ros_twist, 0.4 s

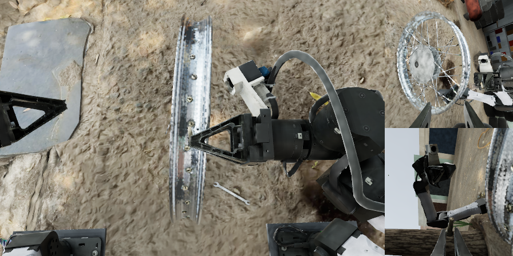R 167 -16 511, 2 100 -2, 13 -2 -99, 9. L 216 187 520, 43 -80 -42, -24 -54 81, 38. Camera 60 -1 870, 33 -2 -94, -3 -100 1

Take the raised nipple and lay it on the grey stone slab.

right_twist: {linear: {x: 0.013, y: 0.091, z: 0.030}, angular: {x: 0.18, y: -0.21, z: 0.27}}
right_gripper: {position: 0.000}
left_twist: {linear: {x: -0.046, y: -0.069, z: 0.058}, angular: {x: -0.29, y: 0.04, z: -0.23}}
left_gripper: {position: 0.038}
